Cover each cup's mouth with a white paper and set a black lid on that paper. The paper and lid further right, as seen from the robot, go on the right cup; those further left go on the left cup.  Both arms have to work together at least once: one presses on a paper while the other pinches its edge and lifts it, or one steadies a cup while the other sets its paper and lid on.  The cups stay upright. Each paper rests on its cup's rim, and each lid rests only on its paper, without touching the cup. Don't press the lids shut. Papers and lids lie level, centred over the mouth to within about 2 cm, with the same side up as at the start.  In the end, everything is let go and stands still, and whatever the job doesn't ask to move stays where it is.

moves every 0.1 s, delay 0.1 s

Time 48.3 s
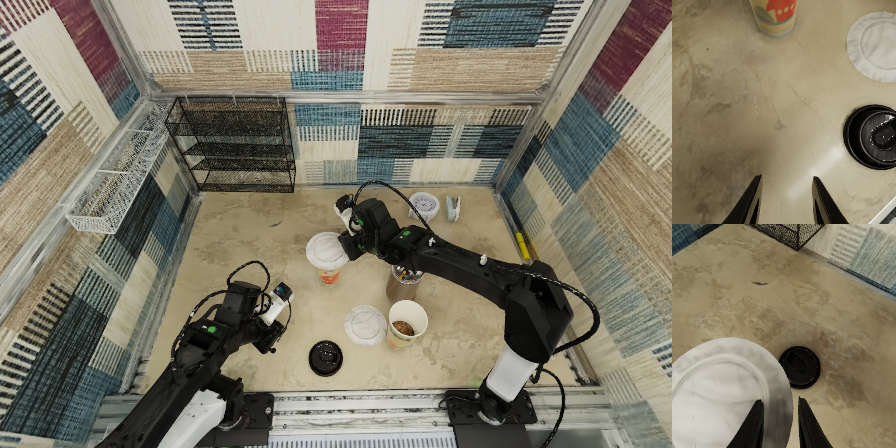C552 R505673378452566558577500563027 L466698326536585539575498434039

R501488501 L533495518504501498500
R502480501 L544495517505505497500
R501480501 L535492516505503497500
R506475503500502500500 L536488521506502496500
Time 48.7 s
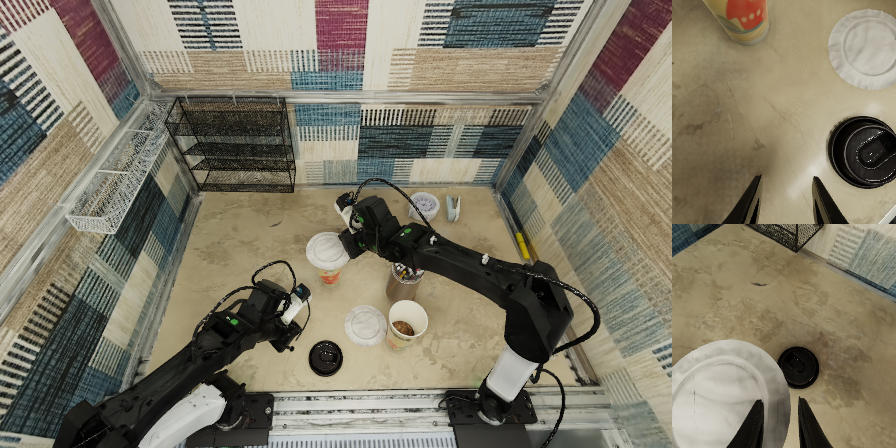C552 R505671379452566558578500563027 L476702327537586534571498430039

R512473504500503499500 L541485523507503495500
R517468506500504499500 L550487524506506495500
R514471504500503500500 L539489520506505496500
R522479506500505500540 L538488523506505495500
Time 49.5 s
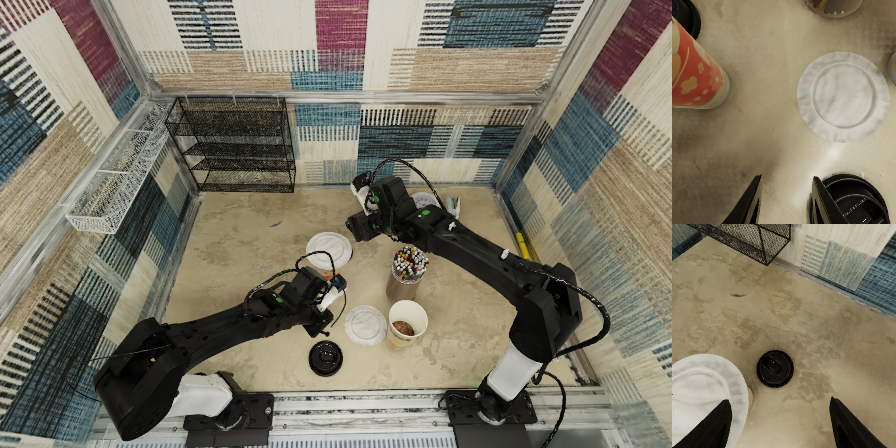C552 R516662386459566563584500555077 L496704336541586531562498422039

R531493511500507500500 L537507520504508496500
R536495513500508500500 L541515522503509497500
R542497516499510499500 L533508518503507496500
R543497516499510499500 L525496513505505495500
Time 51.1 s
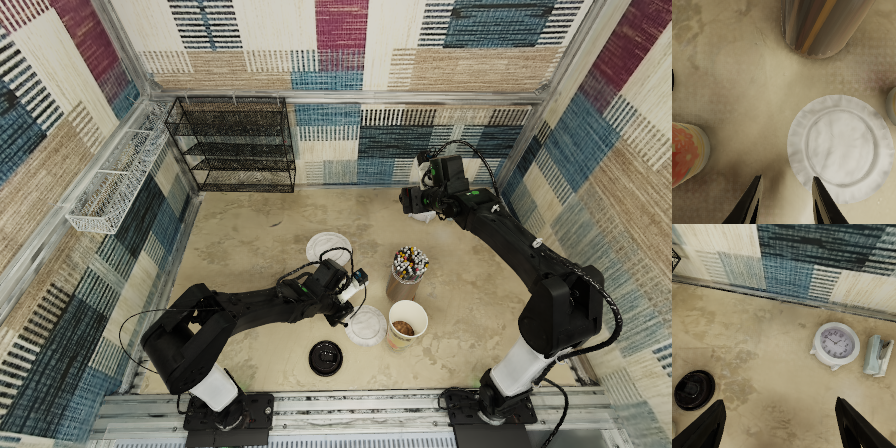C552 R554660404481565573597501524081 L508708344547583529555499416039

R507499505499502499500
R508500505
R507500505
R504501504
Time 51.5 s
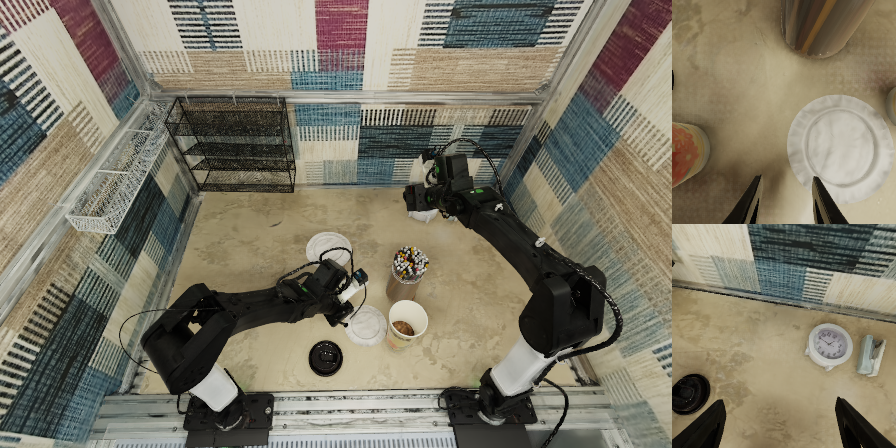C552 R557659405483565574597501522081 L508708344547583529555499416039

R501502503
R499502503
R498502502
R499502502
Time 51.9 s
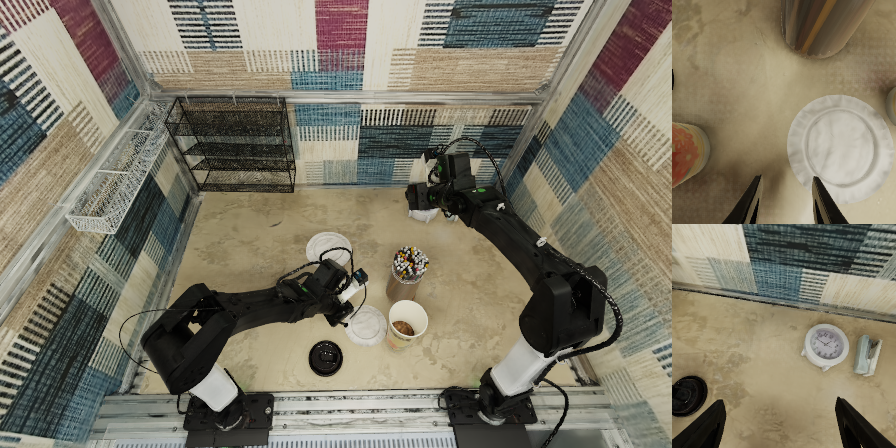C552 R558658406483564575598501522081 L509708344547583529555499416039

R499502502
R499503502
R499503501
R500502500
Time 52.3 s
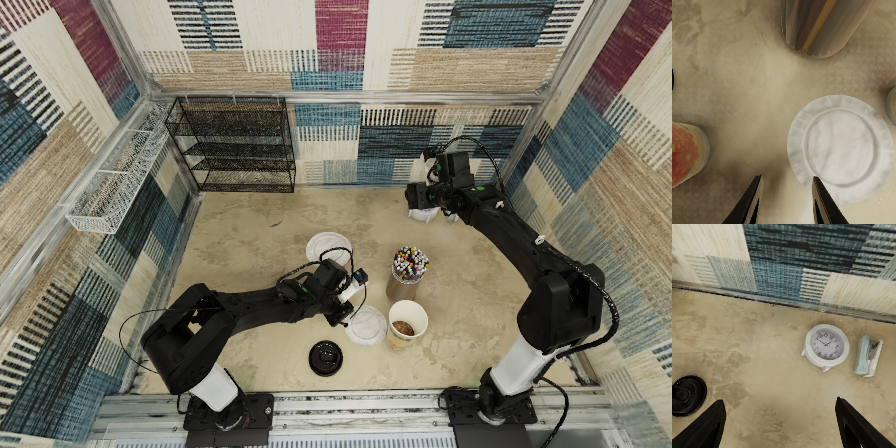C552 R558659407483565574598500522081 L509708344547583529555499416039

hold
hold
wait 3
L506506501
L512512502
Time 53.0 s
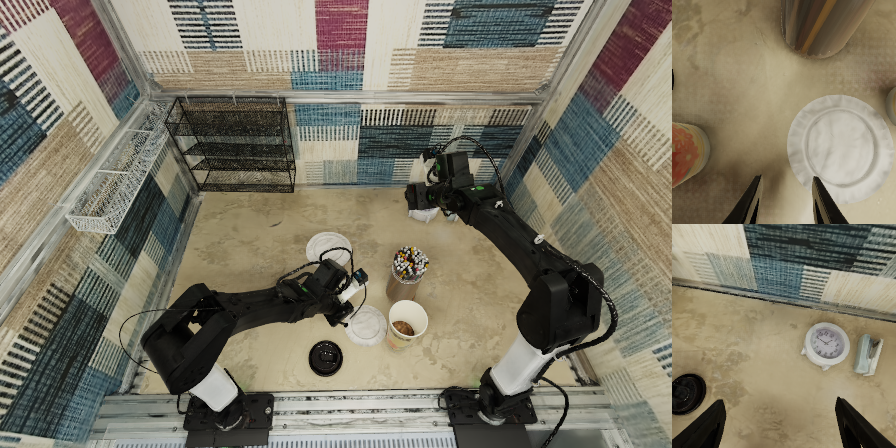C552 R558659406483566573597500522081 L509708344547583529555499416039

L514518502
L514519503
L511516505502498499500
L509515506503497498500
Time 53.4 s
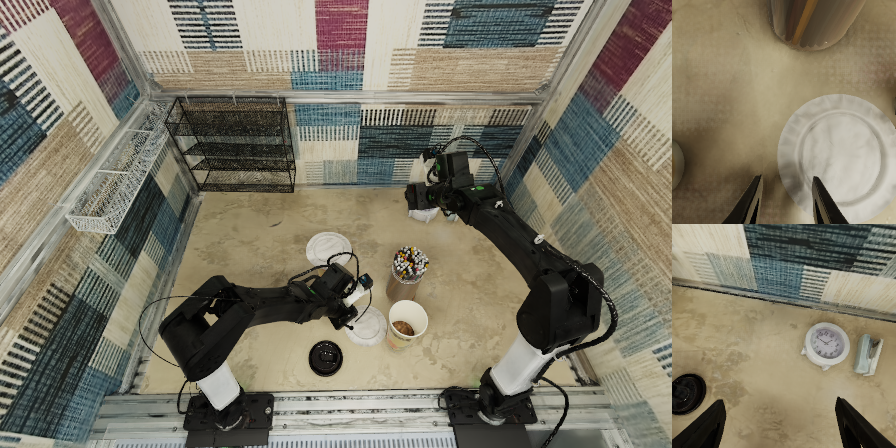C552 R558659406483566573597500522081 L512714343546585526553498415039

L506513505503497498500
L504512504502497498500
L500512502502497499500
L498513499
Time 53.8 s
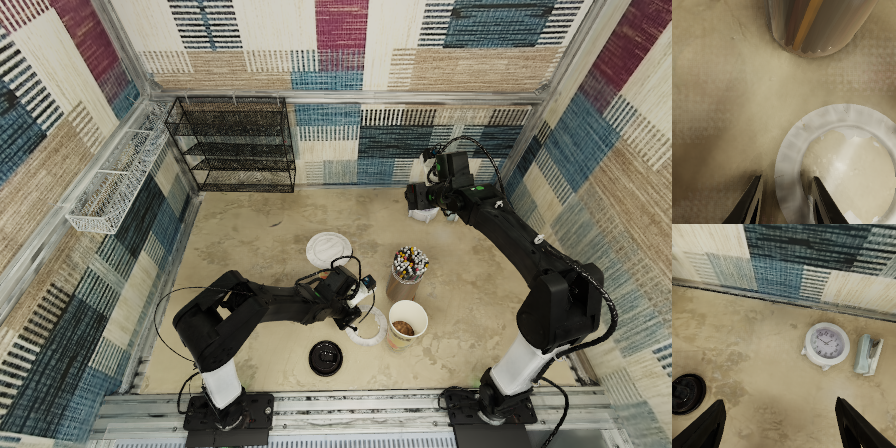C552 R558659406483566573597500522081 L515717345547583528553499415039

L496512497
L495512496
L493512495498498502460
L492512495498498503460
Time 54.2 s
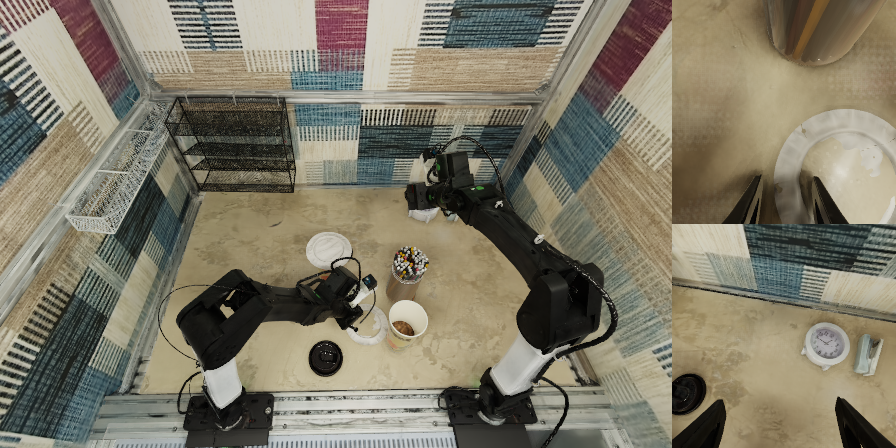C552 R558659406483566573597500522081 L516717346549582530553499415029

L491513494497498503482
L490514491496499504490
L490514491496499504490
L490513491496499504490
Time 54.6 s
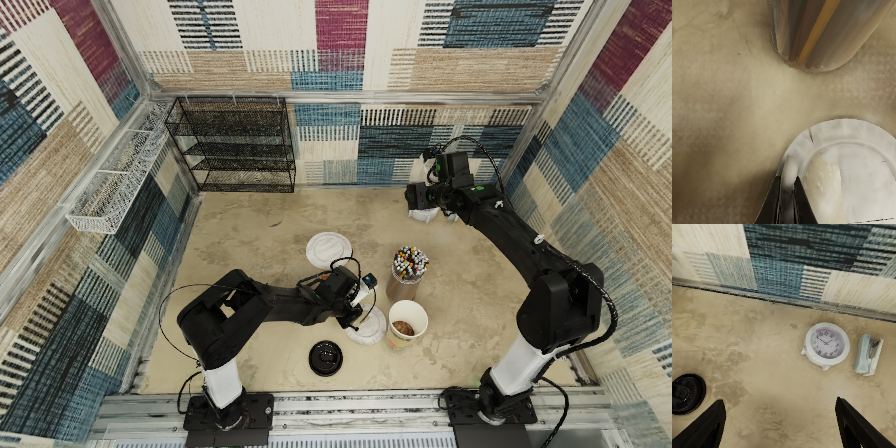C552 R558659406483566573597500522081 L516717347550581532554500416010

L490513492496499504490
L491511492496499504490
L491511492496500504490
L491512492496500505490
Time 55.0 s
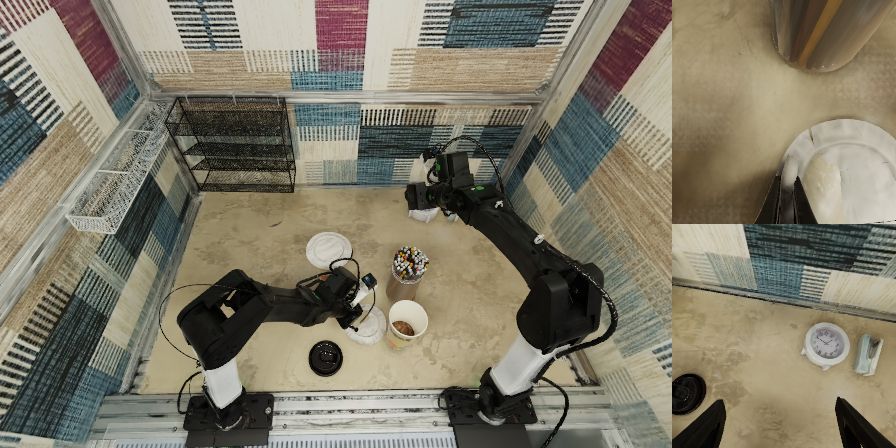C552 R558659406483566573597500522081 L516717347550580532555500416010

L492502492497500505490
L492493491497500505490
L493482489496500505490
L495471488497500504490
L499463493
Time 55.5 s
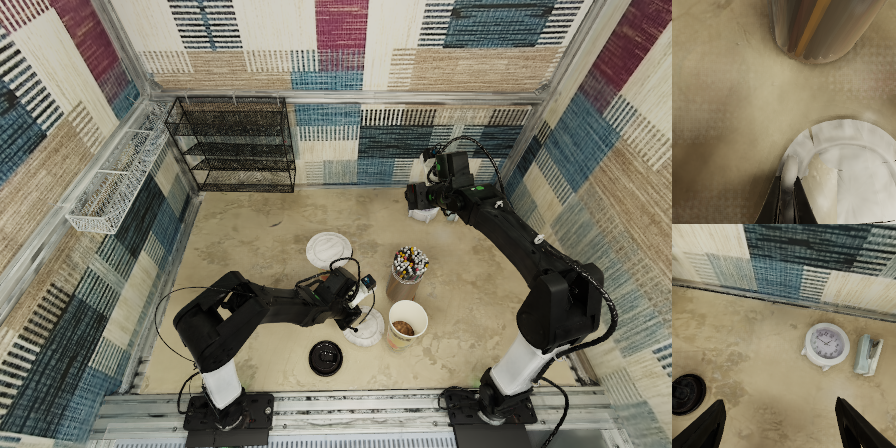C552 R558659407483566573597500522081 L514717344547583529555499416010

L505456499
L510445505504500496490
L513436508506501494490
L511427507506502493490
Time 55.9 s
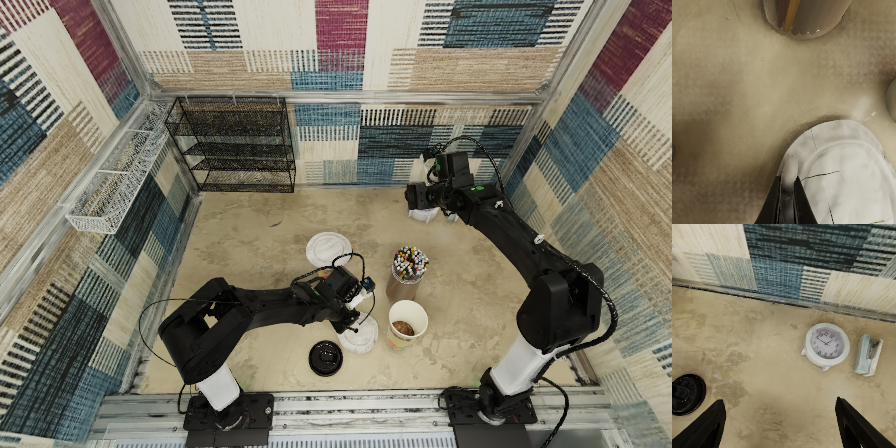C552 R558659407483566573597500522081 L512712340541588524554497416010

L508422504506502493490
L496421499506506493490
L485422496506509494490
L473436491505514494490
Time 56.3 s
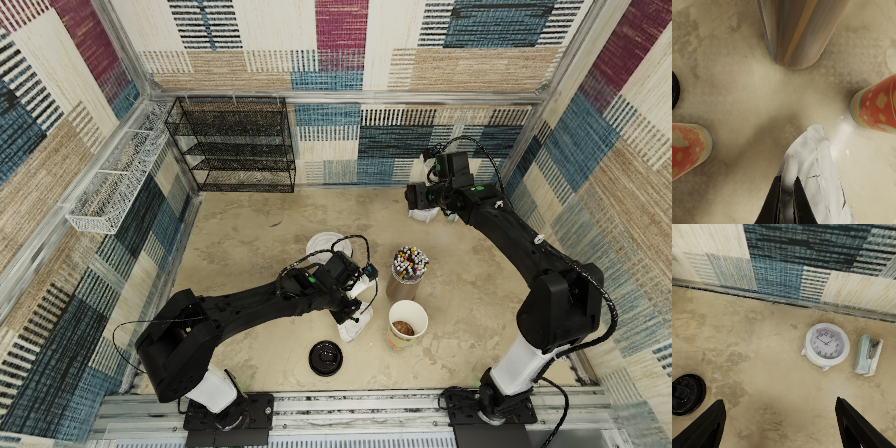C552 R558659407483566573597500522081 L511695339543587525553498415010

L467449491504517495490
L471462490504518495490
L485461481504523494490
L496455473505527493490
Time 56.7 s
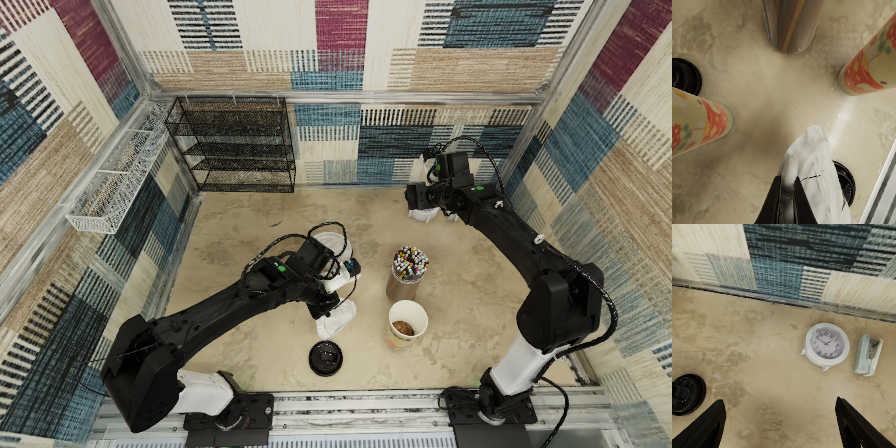C552 R558659407483566573597500522081 L499685336545587518544497410010

L510445466506530492490
L520437464507530491490
L529436460506531491490
L533439456505530491490
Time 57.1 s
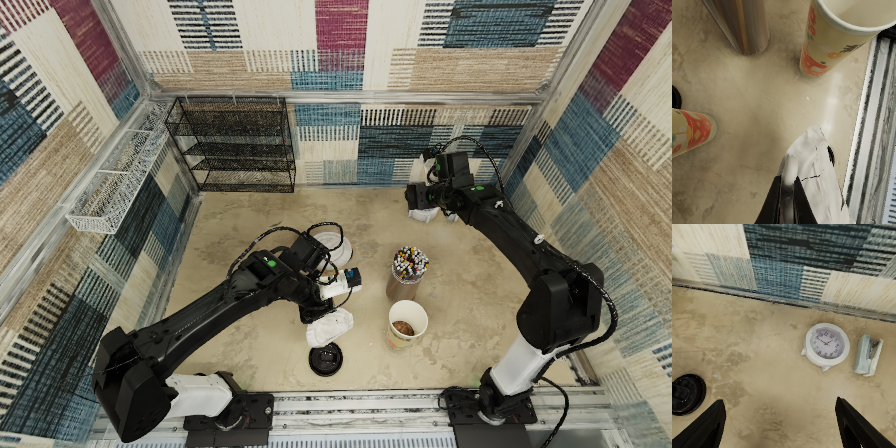C552 R558659407483566573597500522081 L500676326549587505519495402010

L534446458503529492491
L535452461502528493491
L536459466502527494491
L536461470502526493491
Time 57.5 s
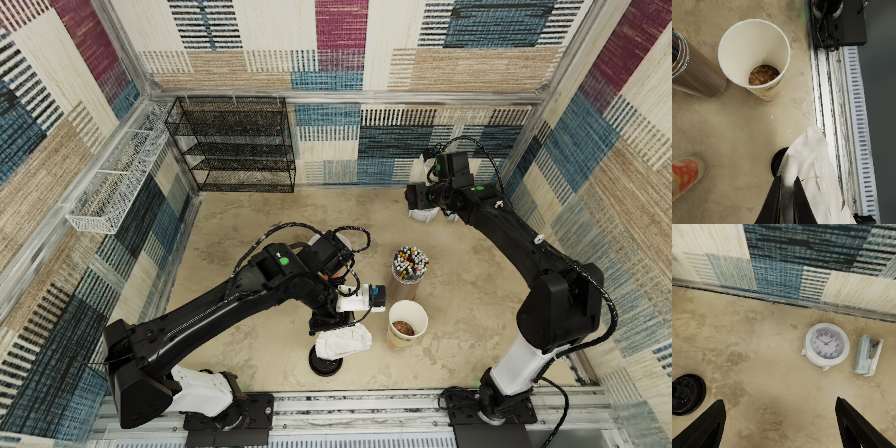C552 R558659407483566573597500522081 L510664313550586491490495401010

L528467478502519492491
L531469485502518492491
L534470489502518492491
L538469492502518491491
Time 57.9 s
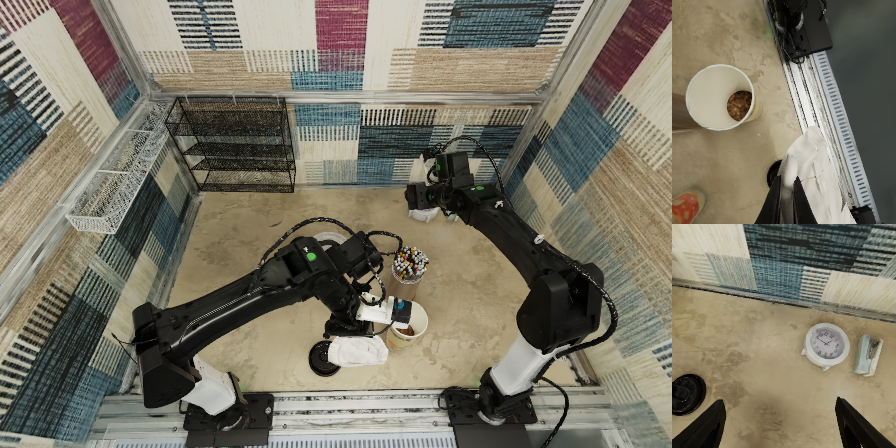C552 R558659407483566573597500522081 L519659307546587480471494404010

L532473499502515491491
L524475503502511491491
L519476506502508491491
L517477506501506491491
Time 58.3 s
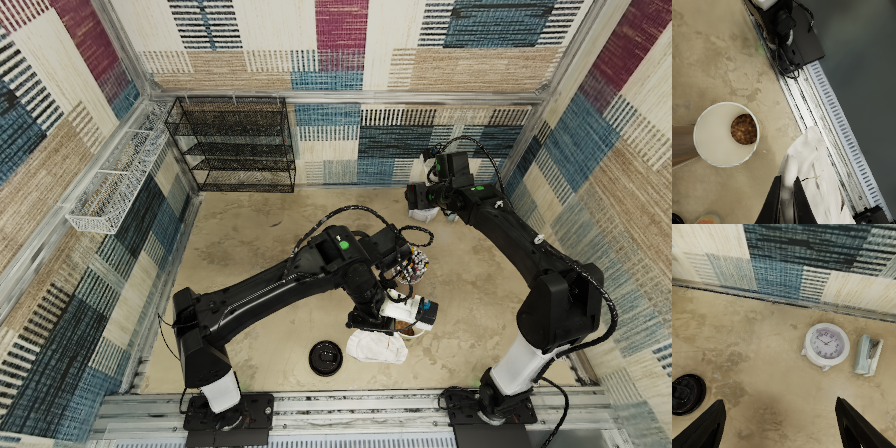C552 R558659407483566573597500522081 L528657308543587475460494409010

L515478506501505491491
L514478506501504491491
L513478506502504491491
L512478507502504490491
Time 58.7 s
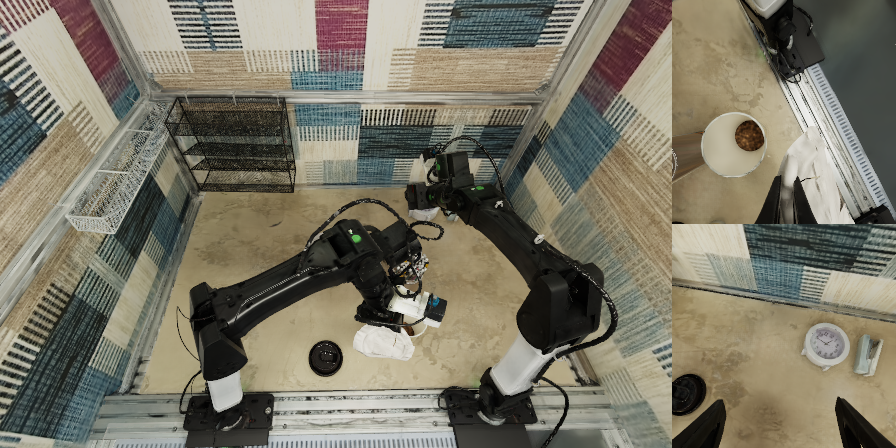C552 R558659407483566573597500522081 L532657309542587473457493410010

L512478507502503490491
L511478506501503491491
L510478505501502491491
L508479503501502491491
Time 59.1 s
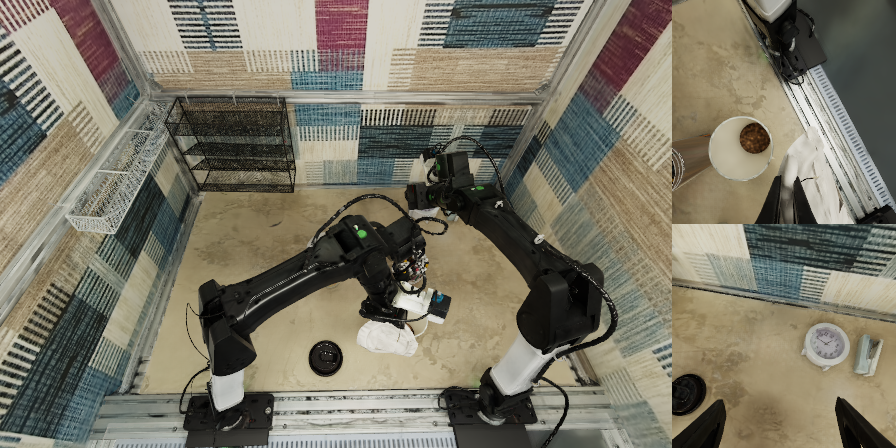C552 R558659407483566573597500522081 L534657311542586472456493411010

L506480502502502491491
L506479502502502490491
L506479502502502490491
L506479502502502490491
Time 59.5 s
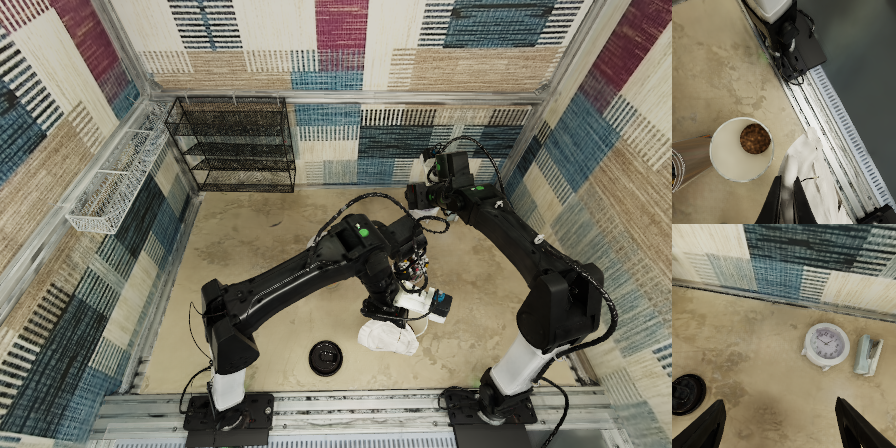C552 R558659407483566573597500522081 L534657311542586472455493411010

L506480502502502491491
L505483501502501492491
L503488500502501495491
L500493500501500497491
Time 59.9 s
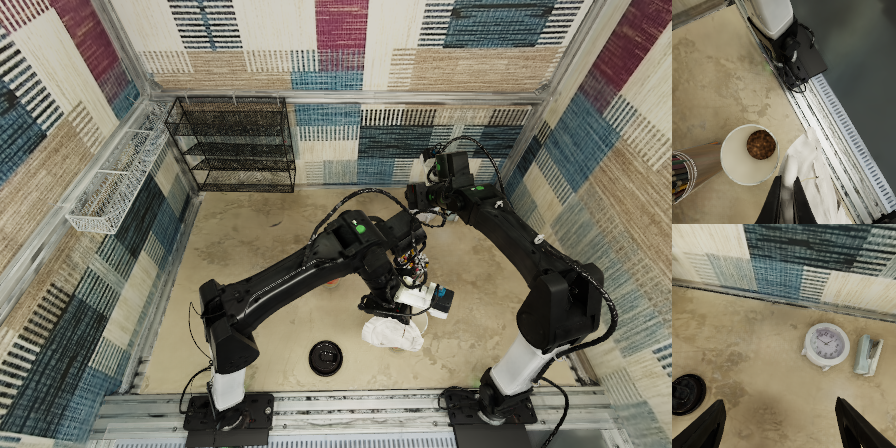C552 R558659407483566573597500522082 L536653312547584472454496412010

L499495500
L499496500
L499498500
hold
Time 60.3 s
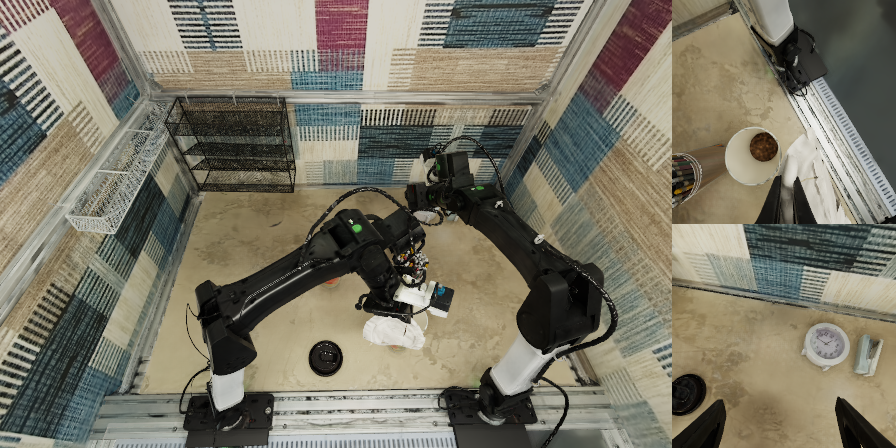C552 R558659407483566573597500522082 L536651311549583472453498412009

L500502500
hold
hold
L500502500
L500502500
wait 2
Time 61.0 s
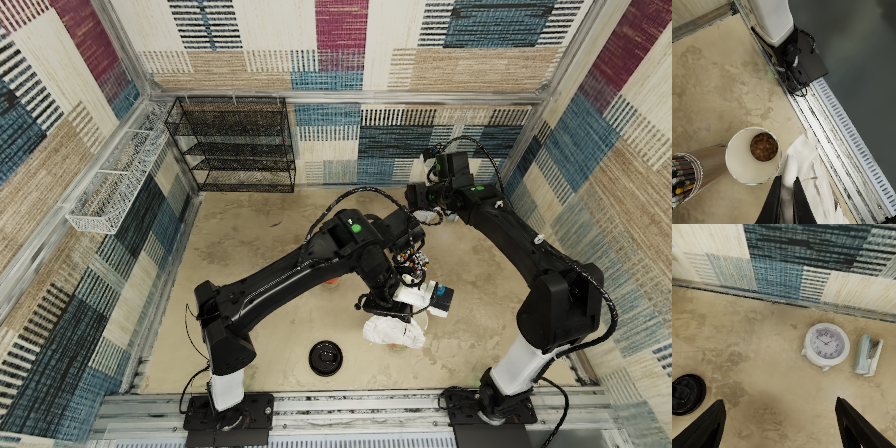C552 R558659407483566573597500522082 L536651311549583472453498412009

hold
hold
hold
hold
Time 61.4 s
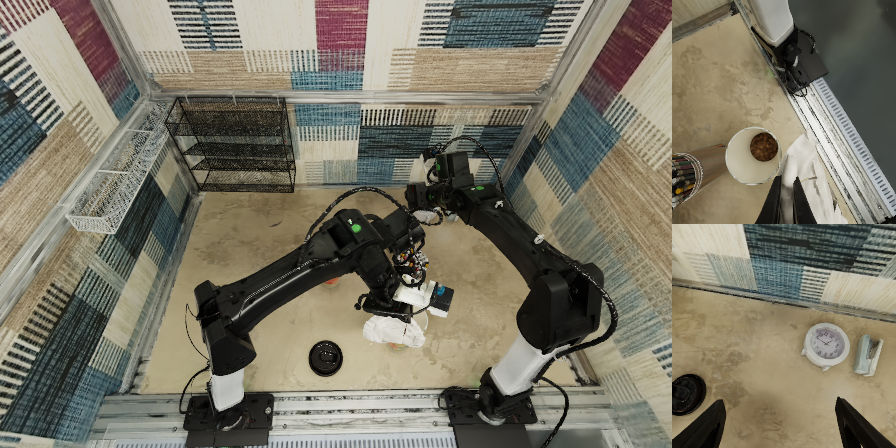C552 R558659407483566573597500522082 L536651311549583472453498412009

hold
hold
hold
hold
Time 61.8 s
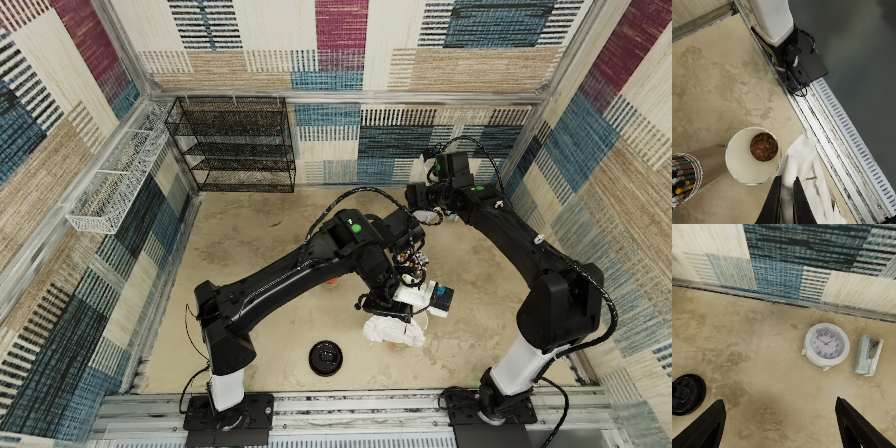C552 R558659407483566573597500522082 L536651311549583472453498412009

hold
hold
hold
hold
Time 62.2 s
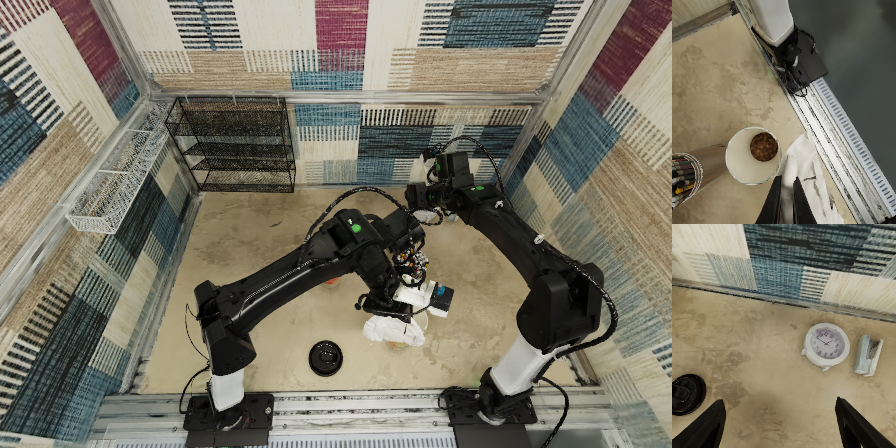C552 R558659407483566573597500522082 L536651311549583472453498412009

hold
hold
hold
hold
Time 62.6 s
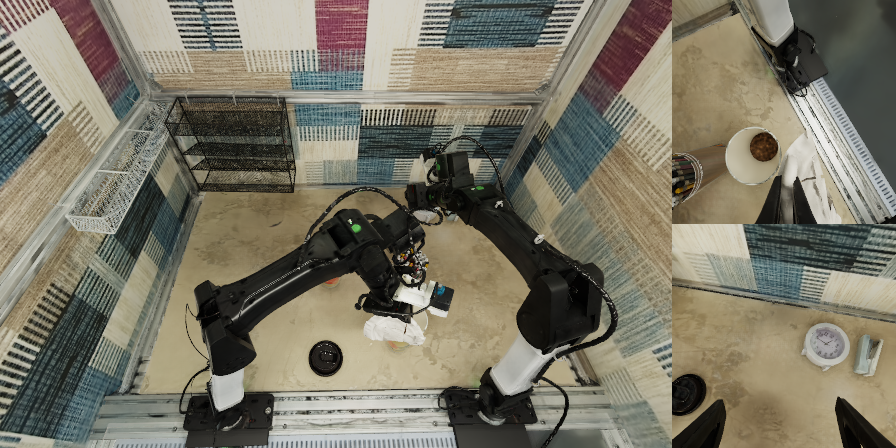C552 R558659407483566573597500522082 L536651311549583472453498412009

hold
hold
hold
hold
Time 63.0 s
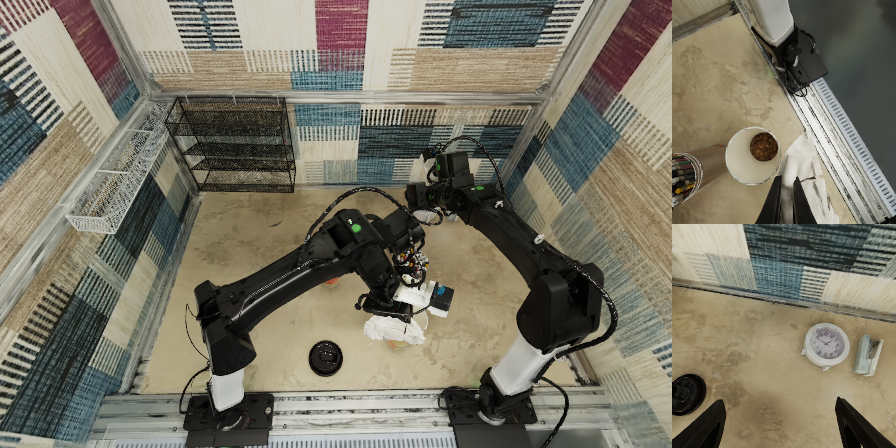C552 R558659407483566573597500522082 L536651311549583473453498412009

hold
L503512505
L507523509
L513533517
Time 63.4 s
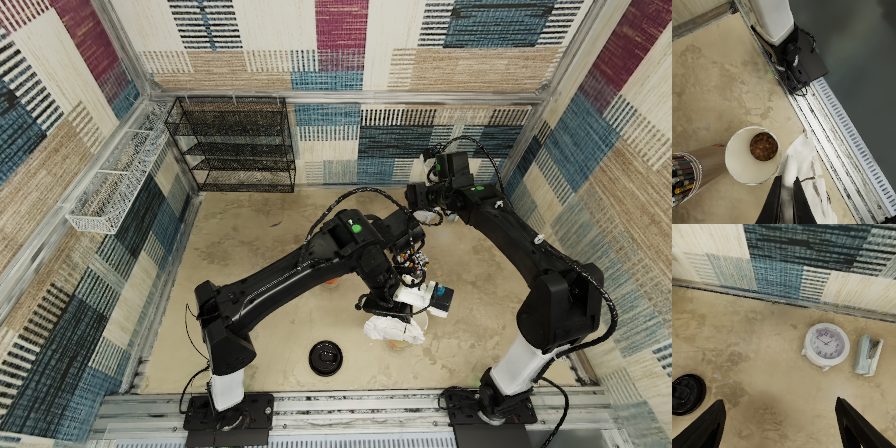C552 R558659407483566573597500522082 L536653312548583472453497412009

L518534524
L524526534502500498491
L526518538502501497491
L525508539502502496491
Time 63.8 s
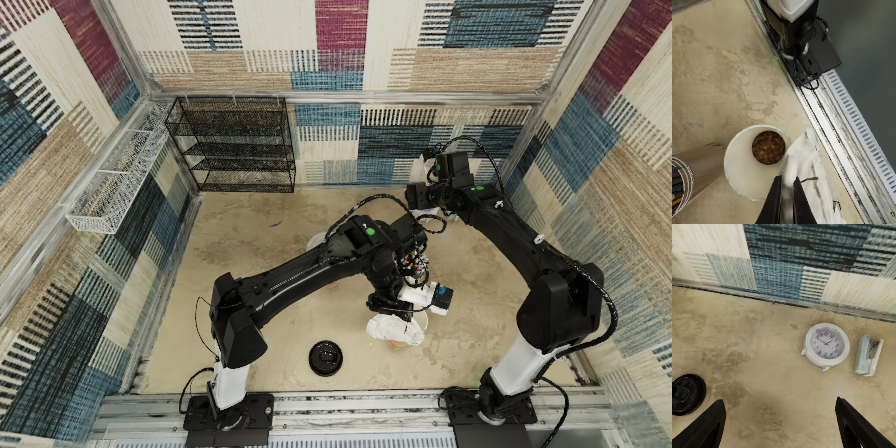C552 R558659407483566573597500522082 L540664318545584472455494411009

L521501535502502495491
L513497523501503496491
L508501513500503497491
L506505508499504498491
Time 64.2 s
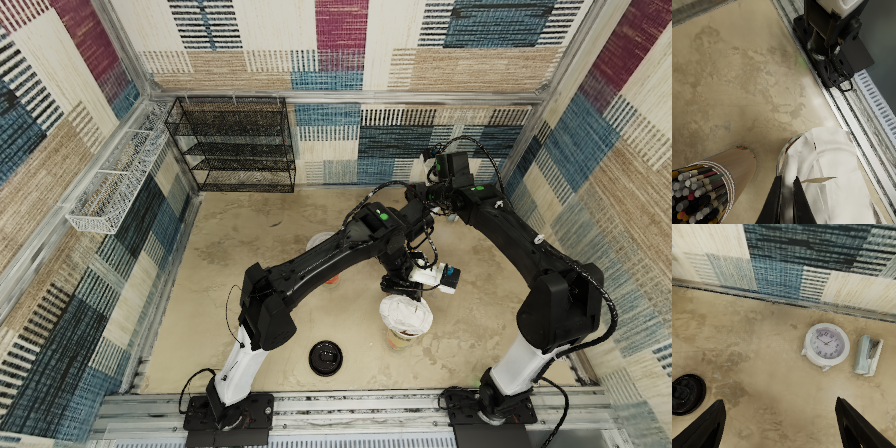C552 R558659407483566573597500522082 L547666330548584475456498410009

L505508507499503498491
L506507508499503498491
L505506506499502497491
L505504504499502497491
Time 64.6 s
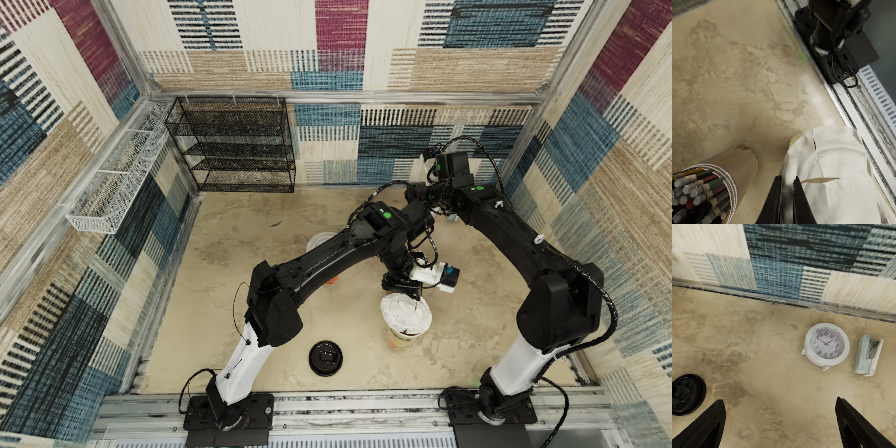C552 R558659407483566573597500522082 L547670332546585474455497411009

L504505502499502496491
L504507502499502497491
L503509502499502497491
L504503502500502496491
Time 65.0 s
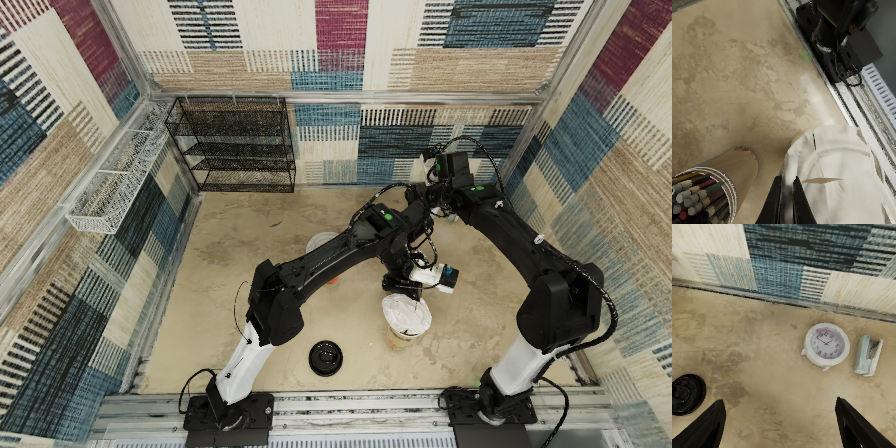C552 R558659407483566573597500522082 L548672333546585473455496411009

L503501502500502496491
L503497501500502496491
L502496500500502497491
L502496500500502497491
